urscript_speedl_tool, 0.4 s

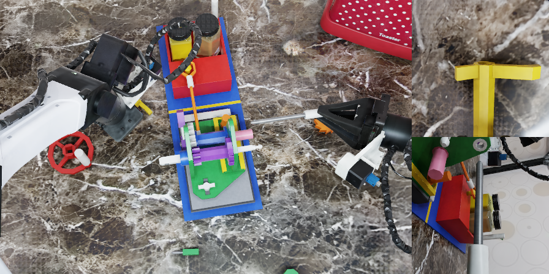R 196 726 317, -93 13 34, -4 -97 25, 14. L -169 820 359, 2 96 30, 73 19 -66, 23. Camera 853, -1 93 36, 100 1 0

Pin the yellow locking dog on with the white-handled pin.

speedl(in_tool([0.000, 0.000, 0.000, 0.00, 0.00, 0.00]), a=5) # right
rq_move(255) # right
speedl(in_tool([-0.007, 0.004, 0.015, 0.01, -0.02, -0.01]), a=5) # left
rq_move(193) # left
